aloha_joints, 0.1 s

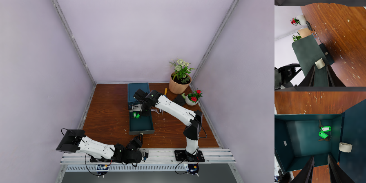R joints 55 110 113 -77 -1 -37, 250 33 193, 14 21 -97, 99 0 15, 30. L joints -98 64 22 -2 -59 72, 108 47 106, 79 -49 -37, -10 50 -86, 30. Camera -115 65 867, 65 0 -76, 0 -100 -1
[-1.717, 1.121, 0.380, -0.034, -1.026, 1.260, 0.33, 0.957, 1.923, 1.975, -1.343, -0.010, -0.651, 0.34]

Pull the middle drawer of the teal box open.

[-1.732, 1.113, 0.382, -0.074, -1.079, 1.196, 0.51, 0.972, 2.010, 2.046, -1.363, -0.003, -0.749, 0.33]
